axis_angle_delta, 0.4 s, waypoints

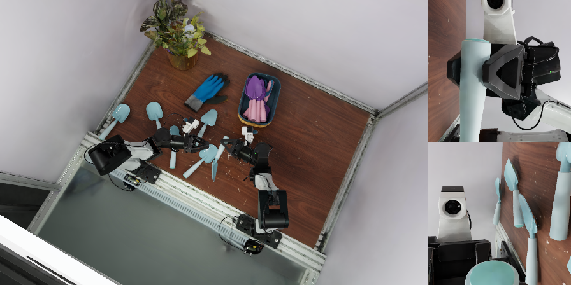R 261 2 140, 5 98 -21, 3 -21 -98, 24. L 210 64 167, 37 -93 -2, 2 -1 100, 53. Camera -36 -100 1482, 20 10 -97, 46 -89 0

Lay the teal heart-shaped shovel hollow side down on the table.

right position: 1.3 -0.1 3.0; rotation: 0.98 0.04 -0.21 9.4; gripper: 1.8
left position: 0.0 0.0 0.3; rotation: -0.51 -0.86 0.01 0.7; gripper: 5.3
